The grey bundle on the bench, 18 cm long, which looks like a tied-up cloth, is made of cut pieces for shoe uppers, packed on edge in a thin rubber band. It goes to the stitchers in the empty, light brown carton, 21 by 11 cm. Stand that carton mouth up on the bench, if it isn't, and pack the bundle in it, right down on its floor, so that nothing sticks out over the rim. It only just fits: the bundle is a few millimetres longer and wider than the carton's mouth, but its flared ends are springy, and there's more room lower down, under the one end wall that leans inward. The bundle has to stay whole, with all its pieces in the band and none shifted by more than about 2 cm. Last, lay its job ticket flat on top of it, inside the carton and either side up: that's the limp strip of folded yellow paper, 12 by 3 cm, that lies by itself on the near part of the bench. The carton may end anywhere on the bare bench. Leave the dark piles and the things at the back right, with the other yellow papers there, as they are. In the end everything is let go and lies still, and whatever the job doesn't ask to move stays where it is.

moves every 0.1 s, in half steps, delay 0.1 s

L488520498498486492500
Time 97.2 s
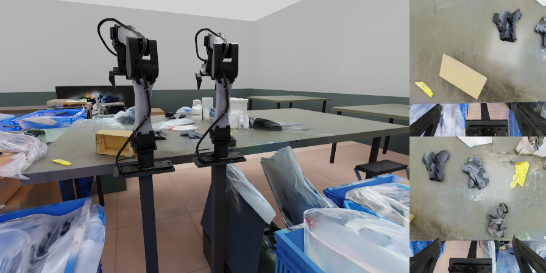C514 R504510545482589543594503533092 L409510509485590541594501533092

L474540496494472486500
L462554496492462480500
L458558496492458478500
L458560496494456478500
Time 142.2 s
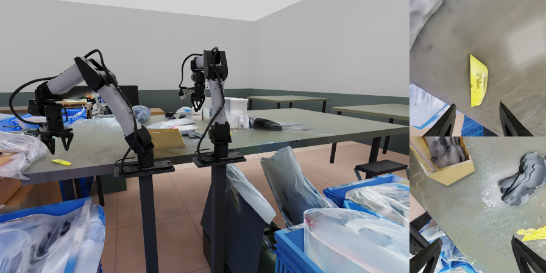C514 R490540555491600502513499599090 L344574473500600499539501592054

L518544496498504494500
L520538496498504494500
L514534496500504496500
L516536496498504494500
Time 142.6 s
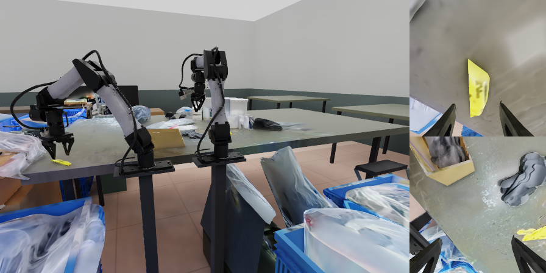C514 R490540555491600502513499599090 L344579473500600499539501592054

L518536496498504494500
L518536496498504494500
L516534496498504496500
L516534498
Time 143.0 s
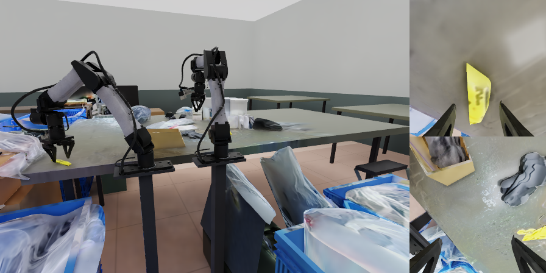C514 R490540555491600502513499599090 L344583473500600499539501592054

L518528496498504494500
L518522496498504494500
L516518496498504496500
L516516498
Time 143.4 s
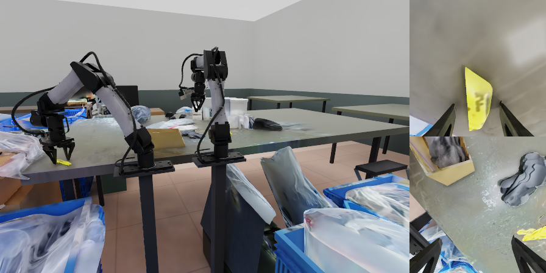C514 R490540555491600502513499599090 L344585473500600499539500592054

L516516498
L516516496
L514512498
L514510498
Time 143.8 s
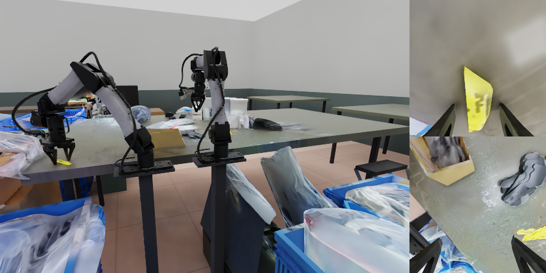C514 R490540555491600502513499599090 L345585473501600499539500592054

L514510498
L514510498500502496470
L514512498500502496470
L514510500500502496487
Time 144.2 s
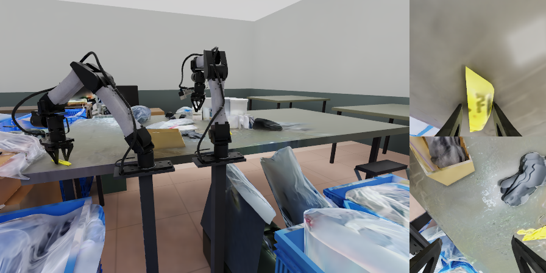C514 R490540555491600502513499599090 L345585472500600499540501592032

L514510500
L514510500
L514510500
L514510500
L514510500
L514510500
L514510500
L514510500
L514510500
L514510500
L514510500
L518482504500498494500
L522454506500496494500
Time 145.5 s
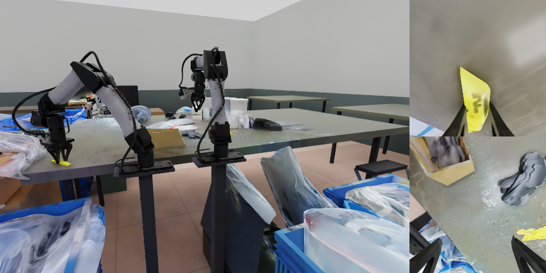C514 R491540555491600502513499599090 L345585472500600499540501592027

L538442522500490498500
L538430540502484506500
L540426550504482512500
L548428556504480512500
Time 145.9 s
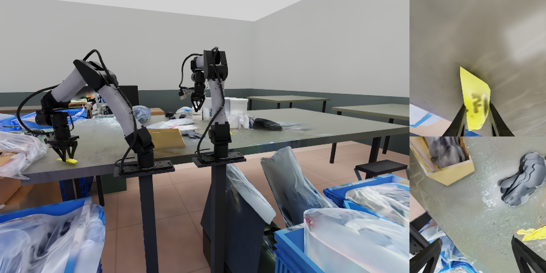C514 R491540555491600502513499599090 L352582474506600497537500593027

L554436554502478510500
L560440554502476508500
L538450538502480508500
L538450538502480508500
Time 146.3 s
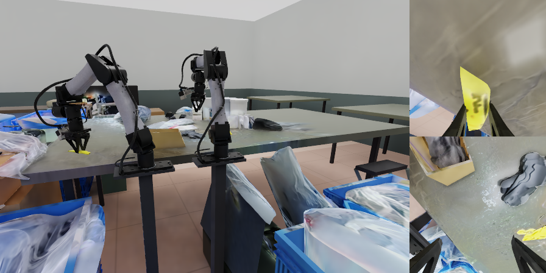C514 R491540555491600502513499599090 L362576482505600498530501595027

L546448542502478508500
L560444550502478508500
L538448538504482510500
L540450536504478508500
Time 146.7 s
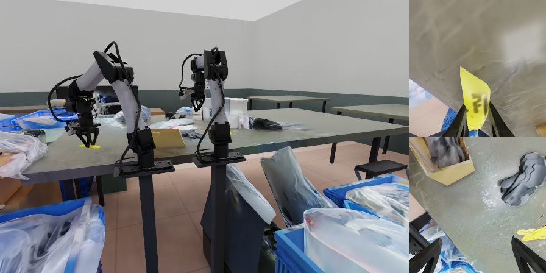C514 R491540555491600502513499599090 L370571489505600498523501597027

L550452540502478506500
L564450550502476506500
L542454538504480510500
L542458536504478508500
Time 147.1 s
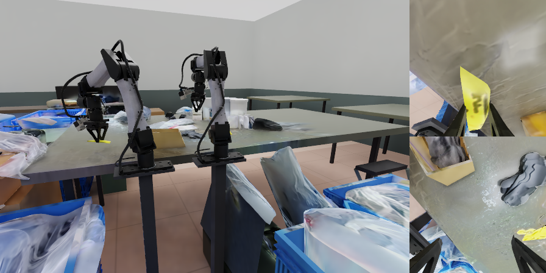C514 R491540555491600502513499599090 L379567495505600498516502599027

L552458538502478508500
L566456548502476506500
L568454552504474508500
L566458552504472508500
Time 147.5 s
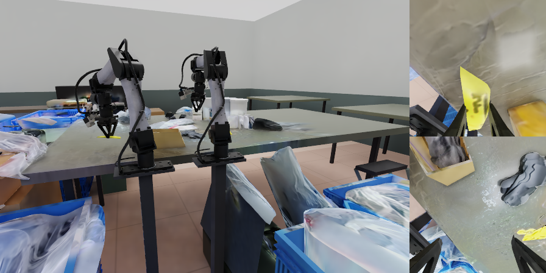C514 R491540555491600502513499599090 L389564502505600497509502600027

L566460550504472508500
L568462550504470506500
L568462552506470508500
L566462556508470508500
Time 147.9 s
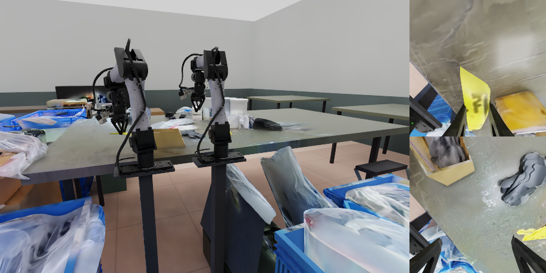C514 R491540555491600502513499599090 L401562509505600496500504600027

L566462558508470508500
L564462560510470508500
L562462566510470508500
L540466548510474508500
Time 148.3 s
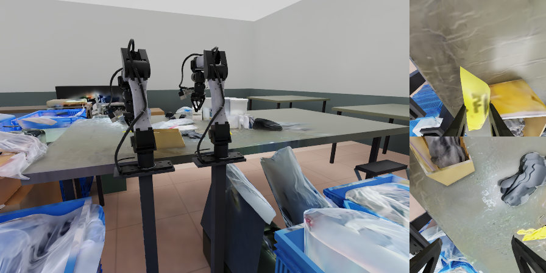C514 R491540555491600502513499599090 L413561517504600496491504599027

L540474548508476506500
L548480552506476504500
L564482564506476504500
L544482548506478504500
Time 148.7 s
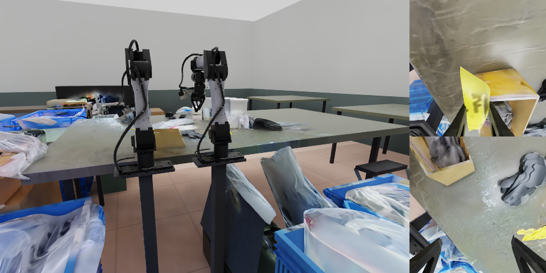C514 R491540555491600502513499599090 L422560523503600498482503598027

L546480548504476504500
L552480554506476504500
L562482560506478504500
L546482546506480504500
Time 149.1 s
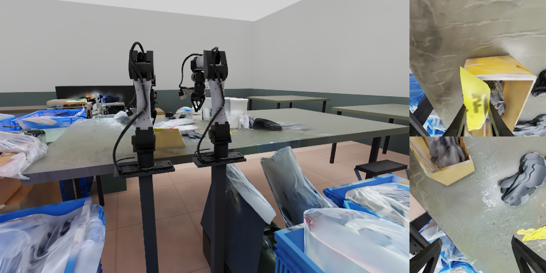C514 R491540555491600502513499599090 L431560530503600497475503597027

L538480542506480504500
L534480538506482504500
L534480538506486504500
L530482534506486504500
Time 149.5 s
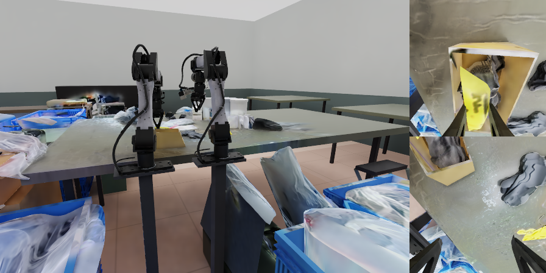C514 R491540555491600502513499599090 L438560535502600497468503595027

L524480530506488504500
L520480528506490504500
L518480526506492504500
L516482524506492504500
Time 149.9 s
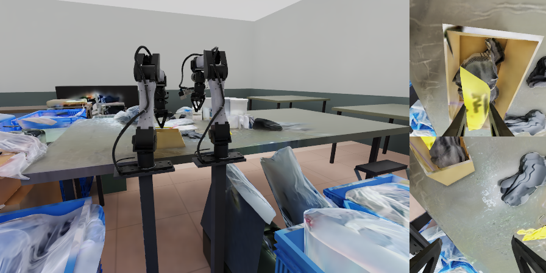C514 R491540555491600502513499599090 L442561538502600497464503593027

L516482524506494502500
L516480524506494502500
L514480522506496502500
L510480518506496502500
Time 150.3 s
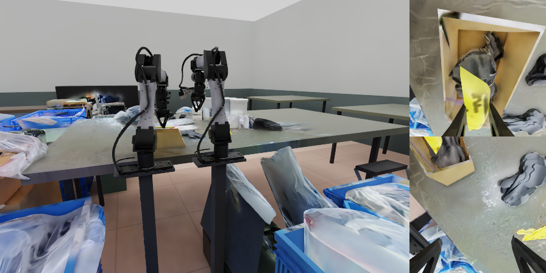C514 R491540555491600502513499599090 L444561539502600498462503592027

L508480514506498502500
L506480514506498502500
L506480514506498502500
L506480514506498502500
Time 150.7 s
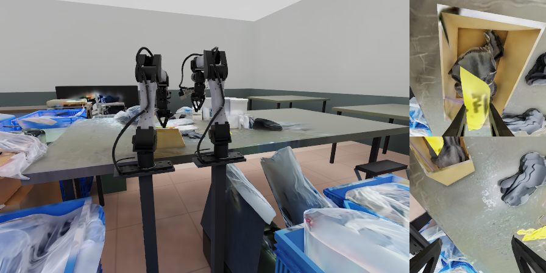C514 R491540555491600502513499599090 L444560540502600498461503592027

L504484512
L502492506
L498496502
hold
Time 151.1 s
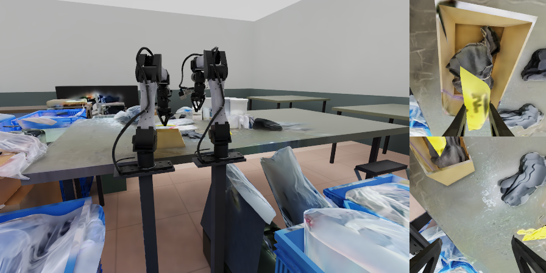C514 R491540555491600502513499599090 L445559541502600500460501592027

hold
hold
hold
hold
hold
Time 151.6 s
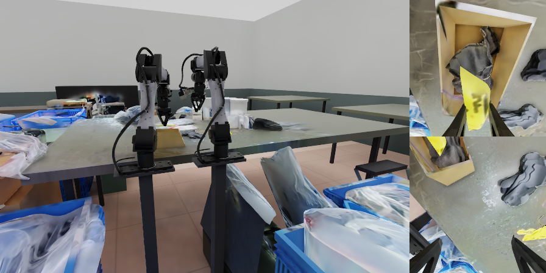C514 R491540555491600502513499599090 L445559541502600500460501592027

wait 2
L498516500
L498530498
L496540492
L496544484494500500500
L496540484494500500500
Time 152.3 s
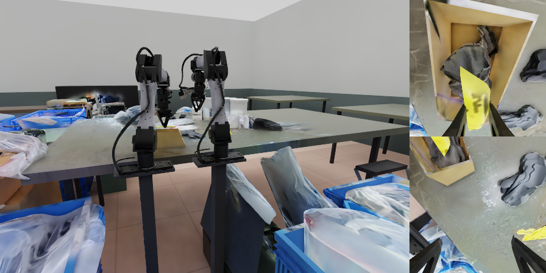C514 R491540555491600502513499599090 L445561542501600501460499592027

L494536486
L494536486
L496530486
L496532486494500500500
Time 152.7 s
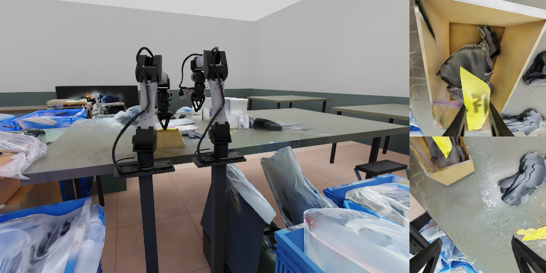C514 R491540555491600502513499599090 L445564542501600502460499592027

L496534486
L496536486494500500500
L496530484494500500500
L498526484492500500500
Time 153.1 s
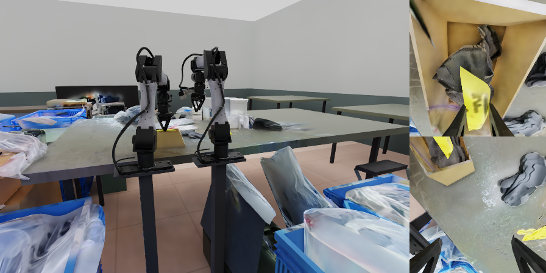C514 R491540555491600502513499599090 L445566542501600502460499592027

L498524486494502500500
L496522486494500500500
L496522486494500500500
L496522486494500500500
L498518490
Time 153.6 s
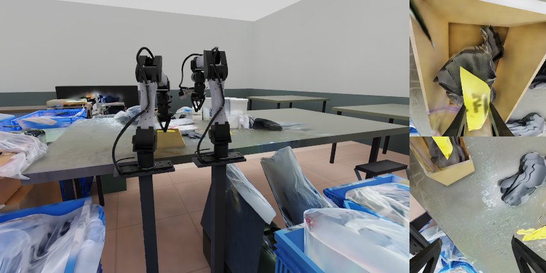C514 R491540555491600502513499599090 L445567541501600501460500592027

L498512494
L498506496
L500506498
L500506498
L500504498
L500504498
L500504498
L500504498
hold
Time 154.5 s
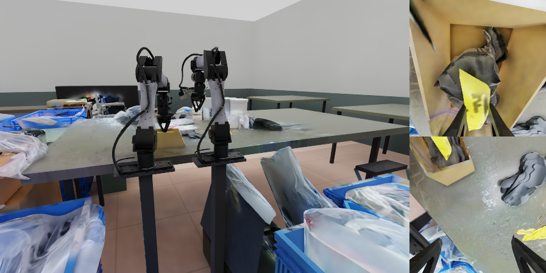C514 R491540555491600502513499599090 L445569540501600500460500592027

L500504498498500500514
L500502498498500500514
L500498502500500500508
L500494502
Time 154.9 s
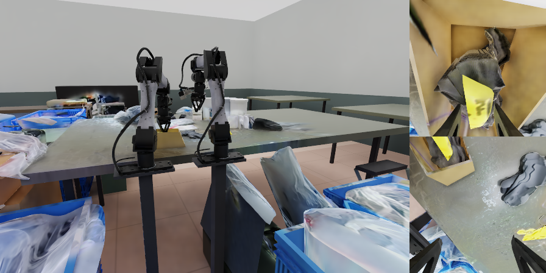C514 R491540555491600502513499599090 L445570540501600499460502592040

L500494502
L500494502
L500464504
L500436504
L500412508
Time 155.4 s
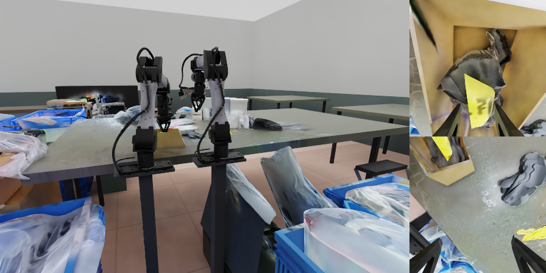C514 R491540555491600502513499599090 L445568539501600496460504592041

L500404512510500500500
L500406500512500500500
L500406488514500500500
L498404474514500500540
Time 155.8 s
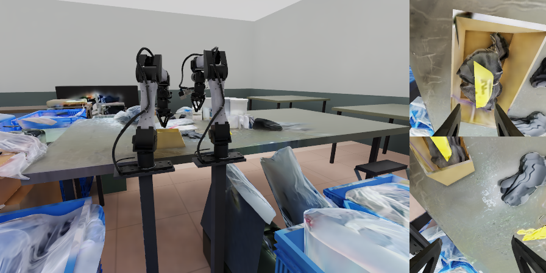C514 R491540555491600502513499599090 L445559537501600493460507592041

L498402468516500500540
L498424482518500500529
L498446498516500500512
L498466504512500500505
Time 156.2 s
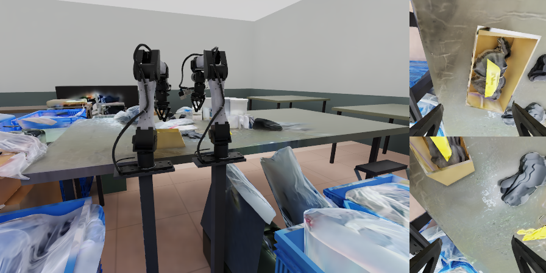C514 R491540555491600502513499599090 L444549532501600495461505592089

L500472504510500500500
L500472504510500500500
L498472504510500500500
L498472504510500500500
L498476504508500500500
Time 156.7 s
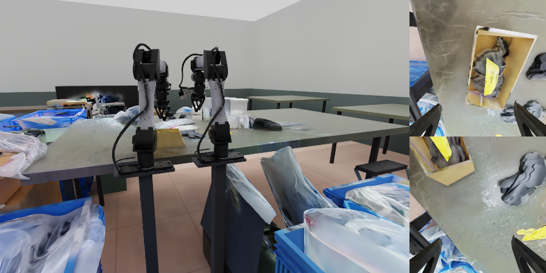C514 R491540555491600502513499599090 L444548532501600497461503592092

L500486502
hold
hold
hold
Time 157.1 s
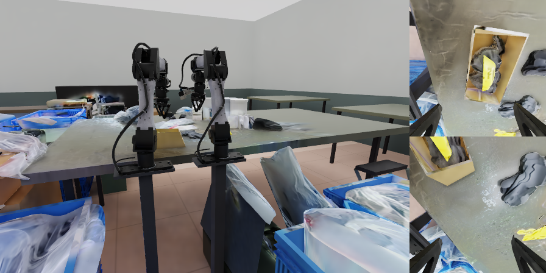C514 R491540555491600502513499599090 L445545532501600500461500592092

hold
hold
hold
hold
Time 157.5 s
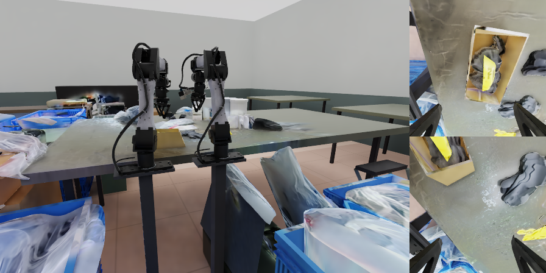C514 R491540555491600502513499599090 L445545532501600500461500592092

hold
hold
hold
hold
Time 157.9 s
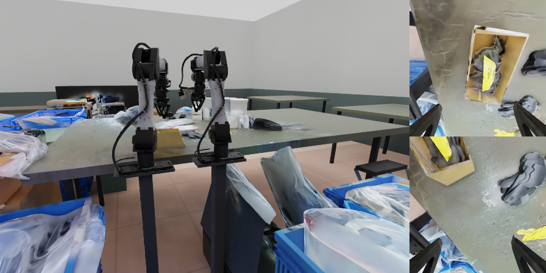C514 R491540555491600502513499599090 L445545532501600500461500592092

hold
hold
hold
hold
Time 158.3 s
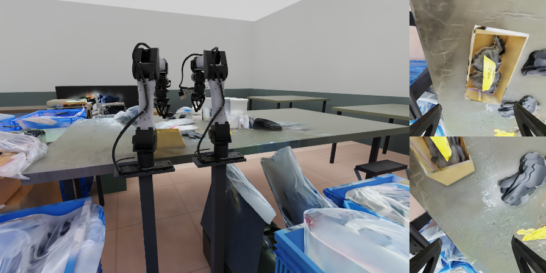C514 R491540555491600502513499599090 L445545532501600500461500592092

done
